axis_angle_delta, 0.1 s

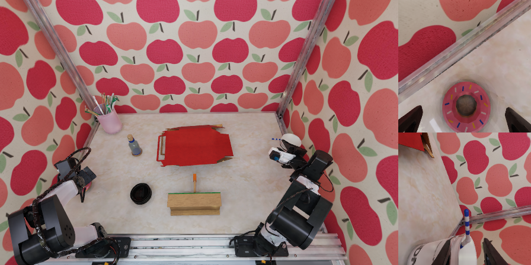R 354 -436 181, 94 25 -21, 29 -34 89, 37. L 256 486 58, 43 49 -76, 76 -65 0, 93. Camera -139 -82 861, 65 1 -76, -1 -100 -2

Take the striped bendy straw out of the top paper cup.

right position: 2.3 0.4 -0.4; rotation: -0.87 -0.25 -0.42 2.3; gripper: 3.6
left position: 0.4 0.1 -2.6; rotation: -0.48 0.87 0.08 0.6
